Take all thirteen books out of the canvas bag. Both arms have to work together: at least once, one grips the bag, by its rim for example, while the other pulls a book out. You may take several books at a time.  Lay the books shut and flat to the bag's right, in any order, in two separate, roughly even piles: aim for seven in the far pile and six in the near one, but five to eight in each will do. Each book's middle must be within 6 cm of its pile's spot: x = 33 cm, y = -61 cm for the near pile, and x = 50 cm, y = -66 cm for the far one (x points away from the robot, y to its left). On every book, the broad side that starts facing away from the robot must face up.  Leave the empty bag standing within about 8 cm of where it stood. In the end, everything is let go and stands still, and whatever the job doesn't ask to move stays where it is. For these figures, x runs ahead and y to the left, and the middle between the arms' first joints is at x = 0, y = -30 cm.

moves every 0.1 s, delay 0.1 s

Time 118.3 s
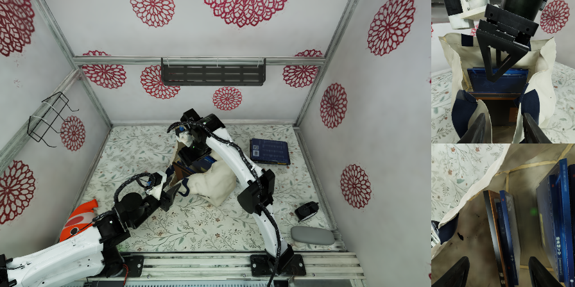C550 R477671364466593510570519568066 L465669340556517581582501443043

R501498498
R501498498
R501499498
R501499498
R501499498
R501498498
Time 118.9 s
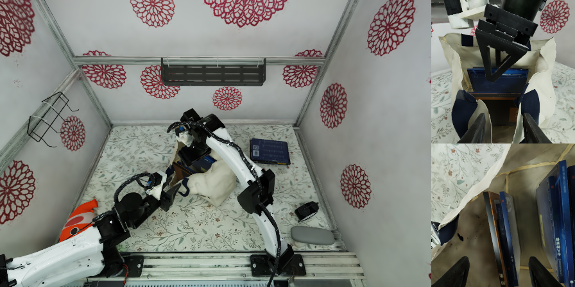C550 R477671364465593510571519568066 L465669340556517581582501443043

R501498498
hold
hold
hold
hold
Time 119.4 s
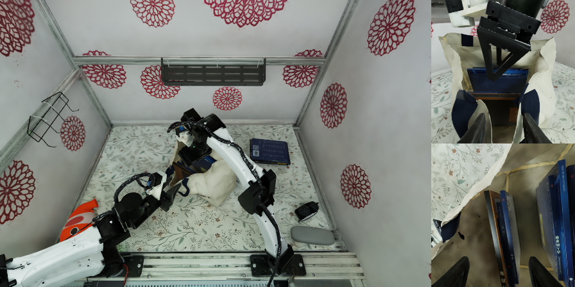C550 R477671364465593510570519568066 L465669340556517581582501443043

hold
R497511500496503502500
R495521499493507504500
R493528499491510505500
R490527502491512507500
R488521506495509507500
R489517507498507506500
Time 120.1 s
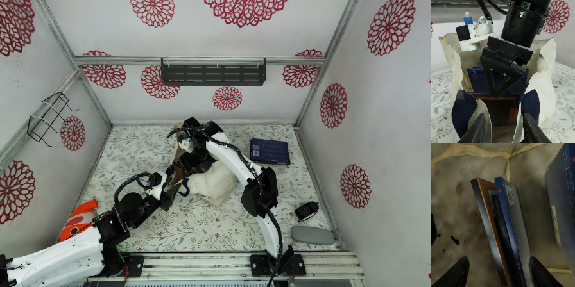C550 R477683361465594501577528558066 L465669340556517581582501443043

R492515508501504504500
R494514507502502503500
R494511506502501502500
R494509506502500502500
R496505506503499501500
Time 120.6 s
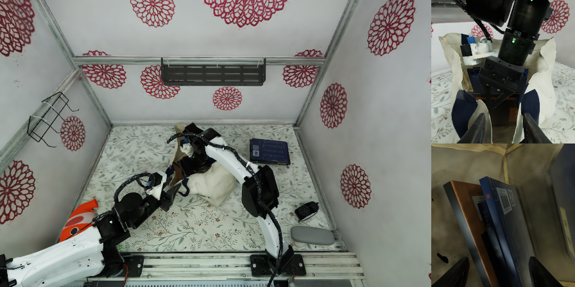C550 R475690362463593502578530555066 L465669340556517581582501443043

R498504506504499500500
R501504506506498498493
R503505508508497497493
R505504510510496496491
R504503511511495496495
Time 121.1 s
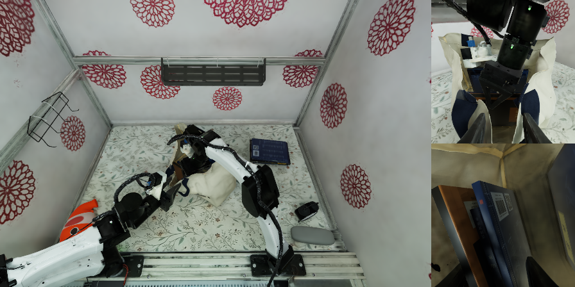C550 R476692364464593505578527557057 L465669340556517581582501443043

R504502512512492497492
R504503512512489498495
R504503512512487498492
R504502513511486499495
R502500512510487500495
